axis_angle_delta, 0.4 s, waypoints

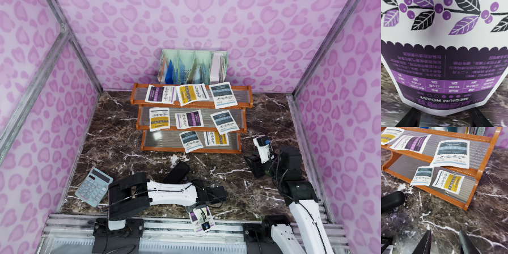R 250 -217 203, 67 47 -58, 49 -86 -14, 34. L 120 -3 15, 21 7 -97, -41 91 -3, 56. Camera -97 1 973, 52 2 -85, 4 -100 -1

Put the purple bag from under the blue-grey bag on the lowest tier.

right position: 0.0 0.0 0.0; rotation: 0.64 0.18 0.75 0.1; gripper: 3.4
left position: -4.7 1.8 0.0; rotation: 0.04 0.07 1.00 21.8; gripper: 5.6
